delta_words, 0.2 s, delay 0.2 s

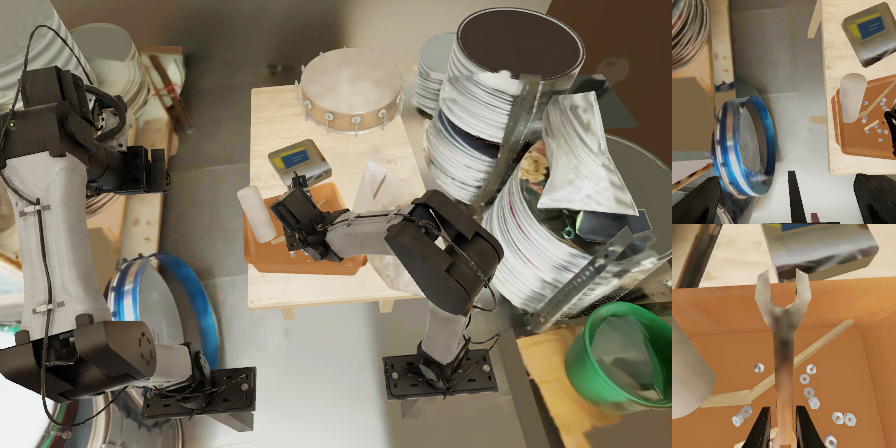R -82 773 498, -20 74 65, 96 3 26, 19. L -335 527 428, -2 88 47, 100 -2 8, 92. Camera 833, -1 84 54, 100 1 0

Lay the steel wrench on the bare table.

R right 11 up 36 away 10 tipaway 1 ccw 1 tipright 3 close 19 L right 0
